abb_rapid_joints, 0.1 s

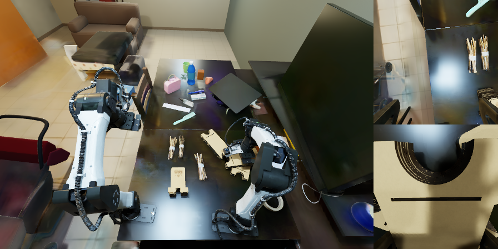R joints -9 102 73 -61 0 -113, 313 -280 64, -1 0 -100, 97 24 -1, 93. L joints 13 78 98 -85 6 11, 273 274 297, 44 -1 -90, 0 -100 2, 94. Camera -111 -1 798, 64 4 -77, 10 -99 3
T_ROB_R: MoveAbsJ [-9.1,102.4,72.9,-61.1,0.3,-112.7], vmax, fine, tool0;
T_ROB_R: g_MoveTo 93.0;
T_ROB_L: MoveAbsJ [12.9,77.5,97.6,-84.9,6.2,11.0], vmax, fine, tool0;
T_ROB_L: g_MoveTo 94.0;

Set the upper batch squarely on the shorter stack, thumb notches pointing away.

T_ROB_R: MoveAbsJ [-9.2,102.9,72.3,-60.3,0.2,-112.6], vmax, fine, tool0;
T_ROB_R: g_MoveTo 94.0;
